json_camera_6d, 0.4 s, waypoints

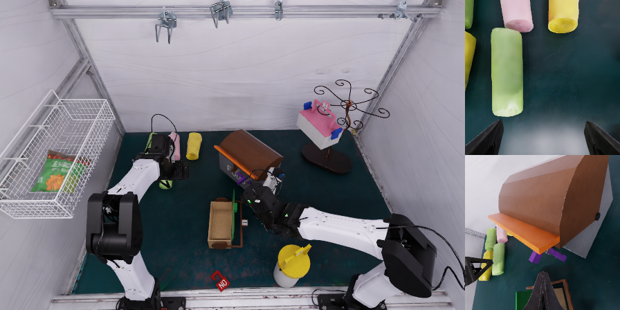R 66 109 835, -21 -34 92, 77 52 37, 0. L -222 72 952, 7 20 98, 100 -7 -6, 85. Camera 875, 0 -65 -76
{"right": {"position": [0.066, 0.109, 0.835], "rotation": [0.599, -0.786, -0.154, 0.773, 0.518, 0.367], "gripper": 0.000}, "left": {"position": [-0.222, 0.072, 0.952], "rotation": [-0.056, -0.977, 0.205, 0.996, -0.068, -0.055], "gripper": 0.085}}

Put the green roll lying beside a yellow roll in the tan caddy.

{"right": {"position": [0.066, 0.109, 0.835], "rotation": [0.599, -0.786, -0.153, 0.773, 0.518, 0.366], "gripper": 0.000}, "left": {"position": [-0.263, 0.049, 0.972], "rotation": [-0.045, -0.996, 0.076, 0.999, -0.043, 0.025], "gripper": 0.086}}
